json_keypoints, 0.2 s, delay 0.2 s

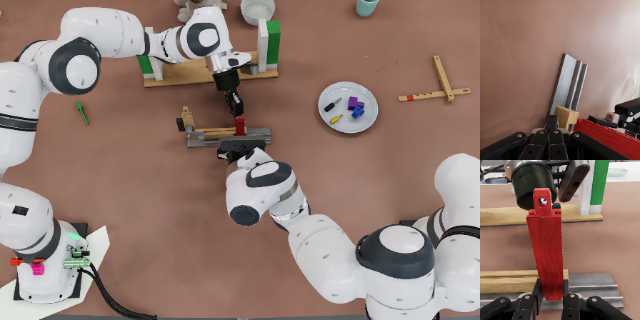R 308 4 50, 87 2 -50, 2 -100 0, 26. L 374 6 23, -70 -26 -67, -60 -28 75, 0. Camera -298 -1 1232, 41 1 -91, -1 -100 -1
{"right": {"points": [203.6, 1.5, 109.9, 307.0, 27.0, 50.0, 308.0, -18.9, 49.8]}, "left": {"points": [458.0, 37.6, 103.1, 368.1, 3.3, 30.7, 380.1, 9.0, 15.8]}}

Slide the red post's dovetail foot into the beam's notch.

{"right": {"points": [207.8, 0.6, 108.5, 311.8, 14.5, 49.4, 312.5, -5.8, 49.3]}, "left": {"points": [457.3, 37.2, 102.9, 367.5, 2.5, 30.6, 379.5, 8.2, 15.7]}}
